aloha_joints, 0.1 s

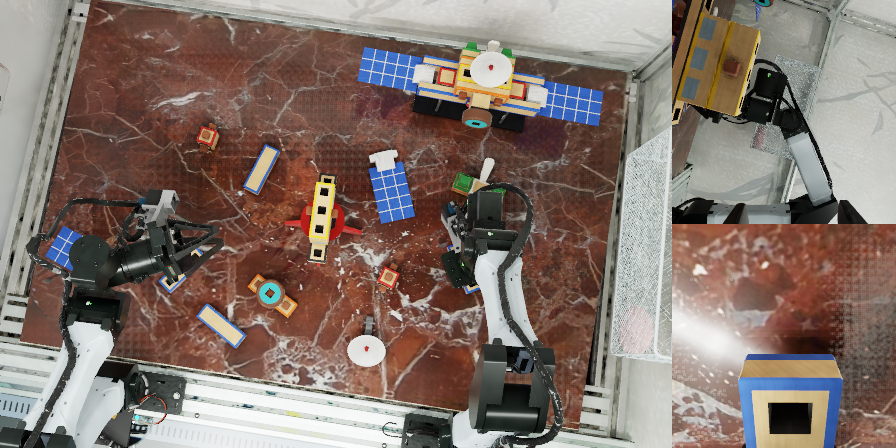R joints 5 105 66 -52 0 -25, 312 -277 31, -1 0 -100, 50 -87 0, 31. L joints 1 61 24 29 65 -102, 270 159 238, 44 -90 -5, 30 10 95, 39. Camera 126 -62 1361, 17 3 -98, 15 -99 0
[0.021, 1.058, 0.423, 0.505, 1.133, -1.782, 0.41, 0.088, 1.832, 1.156, -0.911, 0.007, -0.438, 0.33]

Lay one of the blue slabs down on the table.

[0.021, 1.058, 0.423, 0.505, 1.133, -1.782, 0.41, 0.088, 1.850, 1.135, -0.873, 0.008, -0.438, 0.00]
